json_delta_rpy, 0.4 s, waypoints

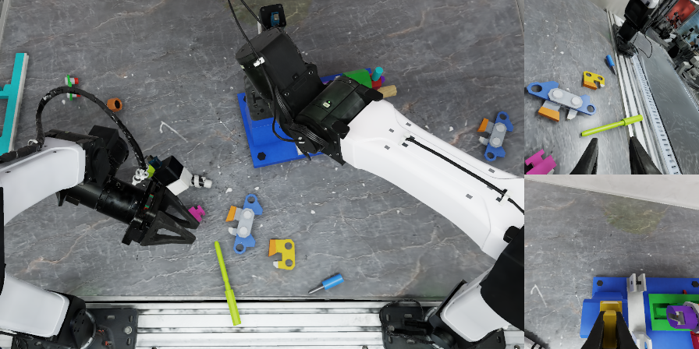R 375 -18 189, 70 16 -70, 22 -97 0, 10. L 152 115 94, -33 -87 -36, -84 10 53, 30. Camera 3 6 815, 32 -1 -95, -1 -100 1

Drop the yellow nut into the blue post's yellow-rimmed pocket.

{"right": {"position": {"x": -2.0, "y": 0.0, "z": -6.0}, "rotation": {"roll": -0.2, "pitch": -0.4, "yaw": -0.1}, "grip": 0.00}, "left": {"position": {"x": 0.4, "y": 0.9, "z": 0.0}, "rotation": {"roll": 0.2, "pitch": 0.1, "yaw": 0.7}, "grip": 0.32}}
